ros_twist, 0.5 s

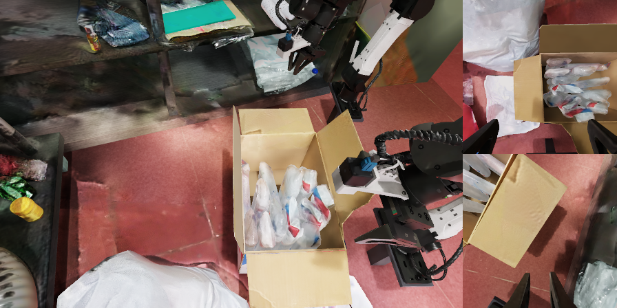R 269 -198 350, 31 20 -93, 55 -83 1, 21. L 276 319 460, 50 -2 -87, -3 -100 0, 94. Camera 502 495 858, -5 -58 -81, -100 2 5

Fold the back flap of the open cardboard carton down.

right_twist: {linear: {x: 0.012, y: 0.076, z: -0.151}, angular: {x: -0.03, y: 0.07, z: 0.57}}
right_gripper: {position: 0.000}
left_twist: {linear: {x: 0.000, y: 0.000, z: 0.000}, angular: {x: 0.00, y: 0.00, z: 0.00}}
left_gripper: {position: 0.094}
